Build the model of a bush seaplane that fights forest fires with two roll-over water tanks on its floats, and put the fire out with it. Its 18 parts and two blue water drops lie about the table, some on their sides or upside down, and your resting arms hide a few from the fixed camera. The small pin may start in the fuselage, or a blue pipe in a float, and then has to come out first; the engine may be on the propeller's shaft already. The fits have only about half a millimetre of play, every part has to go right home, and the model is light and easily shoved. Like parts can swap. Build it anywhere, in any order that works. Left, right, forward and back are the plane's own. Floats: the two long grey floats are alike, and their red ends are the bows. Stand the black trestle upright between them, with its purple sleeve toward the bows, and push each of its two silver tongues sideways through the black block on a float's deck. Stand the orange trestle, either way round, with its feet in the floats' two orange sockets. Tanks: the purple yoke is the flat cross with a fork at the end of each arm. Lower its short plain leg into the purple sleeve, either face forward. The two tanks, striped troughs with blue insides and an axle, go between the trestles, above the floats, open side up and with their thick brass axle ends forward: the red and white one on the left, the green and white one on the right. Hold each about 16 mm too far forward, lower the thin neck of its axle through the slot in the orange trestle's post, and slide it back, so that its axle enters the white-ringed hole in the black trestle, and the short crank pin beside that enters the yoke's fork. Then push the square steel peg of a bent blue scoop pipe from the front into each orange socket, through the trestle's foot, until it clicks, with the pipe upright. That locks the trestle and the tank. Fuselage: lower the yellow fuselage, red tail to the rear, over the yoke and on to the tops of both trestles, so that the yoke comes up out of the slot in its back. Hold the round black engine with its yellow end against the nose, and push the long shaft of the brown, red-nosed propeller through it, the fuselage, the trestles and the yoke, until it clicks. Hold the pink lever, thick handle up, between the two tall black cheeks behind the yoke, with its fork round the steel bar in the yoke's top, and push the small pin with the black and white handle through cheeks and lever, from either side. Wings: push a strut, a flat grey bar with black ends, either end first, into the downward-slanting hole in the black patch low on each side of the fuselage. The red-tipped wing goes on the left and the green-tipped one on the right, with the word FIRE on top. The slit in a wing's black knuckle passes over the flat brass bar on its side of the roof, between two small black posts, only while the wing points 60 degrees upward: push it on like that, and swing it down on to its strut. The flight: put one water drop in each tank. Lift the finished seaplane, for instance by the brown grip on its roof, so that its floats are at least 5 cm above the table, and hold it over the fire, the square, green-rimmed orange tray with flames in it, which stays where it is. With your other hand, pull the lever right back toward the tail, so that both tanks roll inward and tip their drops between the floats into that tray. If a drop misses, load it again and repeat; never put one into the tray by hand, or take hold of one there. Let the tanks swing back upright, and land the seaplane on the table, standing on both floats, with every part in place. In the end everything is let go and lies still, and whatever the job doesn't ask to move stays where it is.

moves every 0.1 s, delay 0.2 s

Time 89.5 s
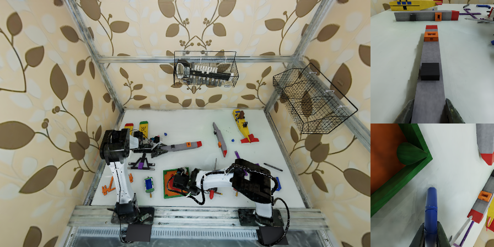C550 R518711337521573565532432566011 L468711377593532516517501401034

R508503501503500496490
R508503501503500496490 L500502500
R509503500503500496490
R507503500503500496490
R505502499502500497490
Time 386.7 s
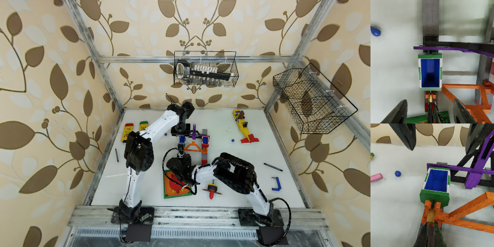C550 R492700369494534594600500506006 L492684382501598519600500491053

R497501503 L500503500
R498501504 L500503500
R498501504 L500503500
R498502504 L500503500
R498502504 L500503500
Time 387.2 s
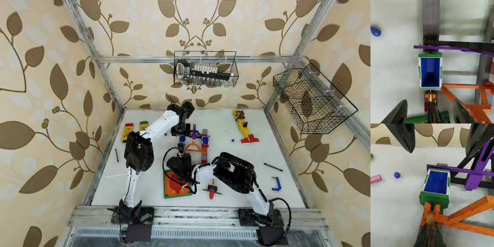C550 R492700370494533594600500506006 L492684382501598519600500491053

R498502505 L500503500
R499502504 L500502500
R499503504 L500503500
R499503503 L500503500
R499503502 L500502500
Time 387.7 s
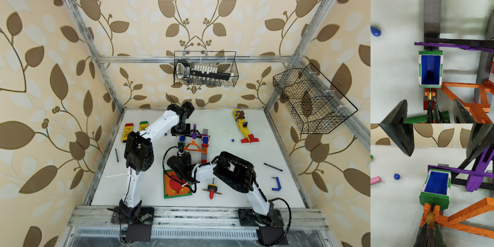C550 R492700371494533594600501506006 L492684382501598519600500491053

R499503502 L500502500
R499503501 L500502500
R499503501 L500503500
R499503500 L500502500
R500503500 L500502500
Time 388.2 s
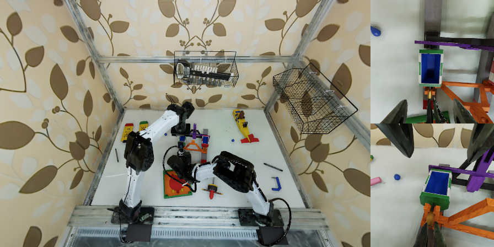C550 R492700371493533594600501507006 L492684382501598519600500491053

R500503500 L500502500
R500503500 L500502500
R500502500 L500502500
R500502500 L500502500
R500503500
R500503500
R500502500
R500502500
